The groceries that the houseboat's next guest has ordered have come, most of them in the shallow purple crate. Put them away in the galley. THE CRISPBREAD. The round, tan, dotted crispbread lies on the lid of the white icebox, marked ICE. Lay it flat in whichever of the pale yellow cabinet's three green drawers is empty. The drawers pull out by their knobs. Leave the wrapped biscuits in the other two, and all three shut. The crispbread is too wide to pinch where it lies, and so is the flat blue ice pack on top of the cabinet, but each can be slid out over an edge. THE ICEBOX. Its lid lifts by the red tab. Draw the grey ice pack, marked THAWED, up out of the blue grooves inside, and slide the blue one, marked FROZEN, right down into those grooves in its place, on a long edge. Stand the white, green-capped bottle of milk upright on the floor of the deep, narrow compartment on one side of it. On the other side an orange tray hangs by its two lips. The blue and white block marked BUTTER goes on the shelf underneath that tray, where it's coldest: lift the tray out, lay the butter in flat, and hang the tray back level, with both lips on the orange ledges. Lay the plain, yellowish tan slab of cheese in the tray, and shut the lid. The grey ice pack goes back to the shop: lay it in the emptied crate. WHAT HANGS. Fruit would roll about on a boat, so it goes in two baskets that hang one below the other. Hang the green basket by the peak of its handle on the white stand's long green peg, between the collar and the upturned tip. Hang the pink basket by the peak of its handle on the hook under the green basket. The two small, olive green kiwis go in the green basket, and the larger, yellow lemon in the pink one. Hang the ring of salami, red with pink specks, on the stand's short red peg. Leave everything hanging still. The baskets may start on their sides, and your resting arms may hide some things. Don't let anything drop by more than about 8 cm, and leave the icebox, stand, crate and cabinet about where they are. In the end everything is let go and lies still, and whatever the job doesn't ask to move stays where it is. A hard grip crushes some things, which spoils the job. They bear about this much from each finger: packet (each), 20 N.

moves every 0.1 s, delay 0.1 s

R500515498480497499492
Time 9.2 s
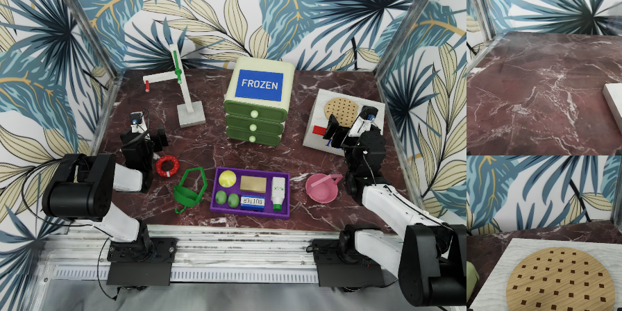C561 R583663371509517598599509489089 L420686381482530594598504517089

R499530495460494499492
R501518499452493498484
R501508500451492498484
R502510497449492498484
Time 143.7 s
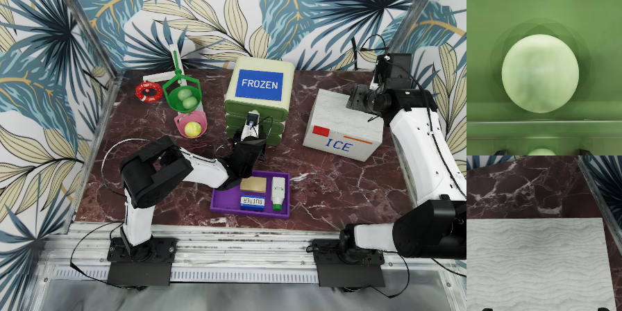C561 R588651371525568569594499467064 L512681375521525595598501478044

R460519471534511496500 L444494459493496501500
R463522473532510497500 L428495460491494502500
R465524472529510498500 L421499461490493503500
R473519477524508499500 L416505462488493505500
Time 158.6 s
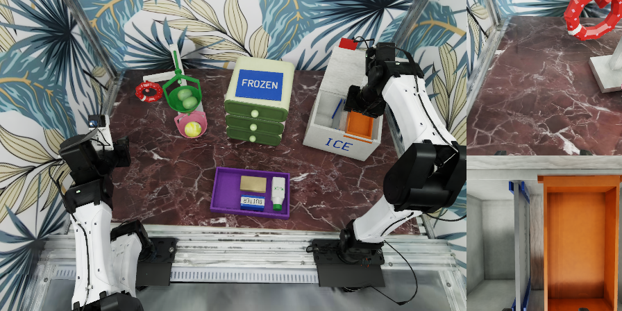C561 R592664378513593535594500467034 L413660352494548588600501507044

R500499501500500500486
R500499502500500500493
R500499502
R500498502
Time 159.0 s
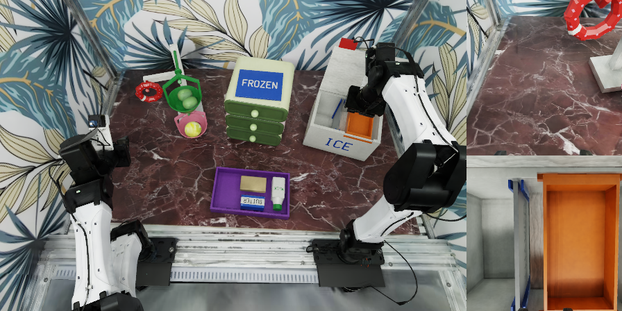C561 R592664378513593535594500467021 L413660352494548588600501507044

R500499502
hold
R503513511502500500500
R506525521504500500500
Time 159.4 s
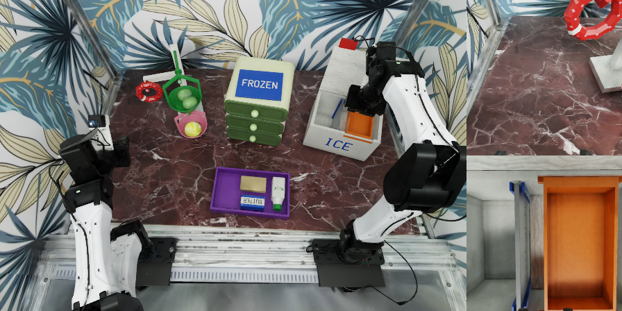C561 R592663378513593536594500467021 L413660352494548588600501507044

R508538524503500500500
R507548522
R505547518
R504540515500499500500
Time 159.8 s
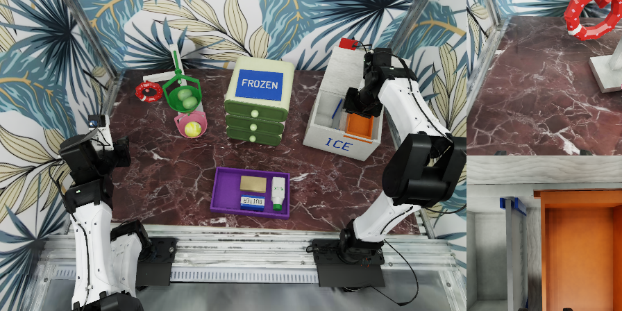C561 R594672383513592536594500466021 L413660352494548588600501507044

R503532511500500500500
R502528506498500500500
R501521502
R501516500
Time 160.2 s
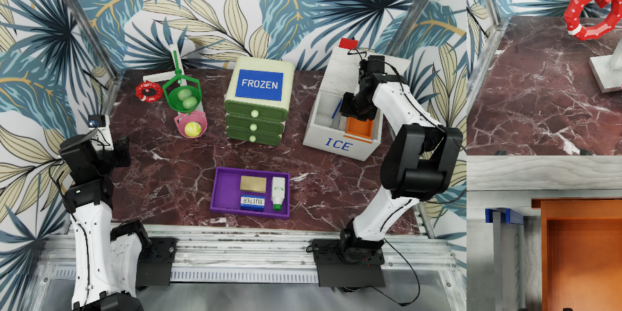C561 R595680386513592536594500466021 L413660352494548588600501507044

R501513499
R500513498
R500513498
R500513497
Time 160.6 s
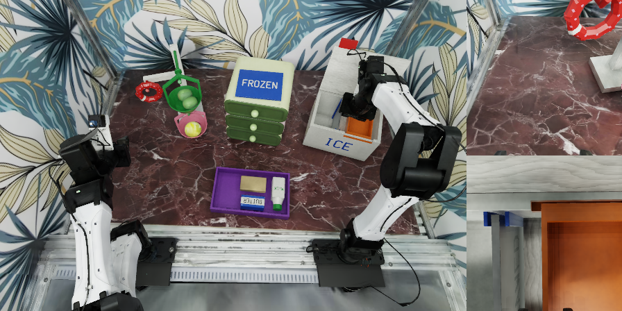C561 R595681387513592536594500466021 L413660352494548588600501507044

R500511497
R500507498
R500503500
hold
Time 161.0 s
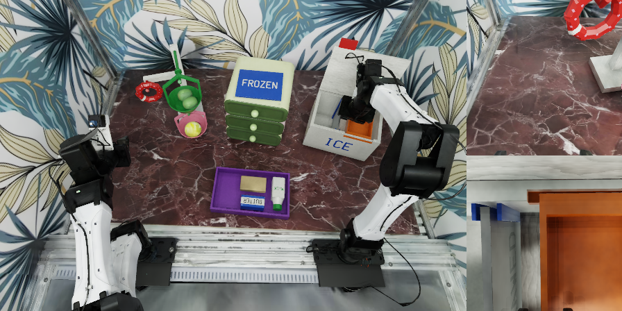C561 R595683386513593534594500466021 L413660352494548588600501507044

hold
hold
hold
R500500499500500500494
R500500499500500500494
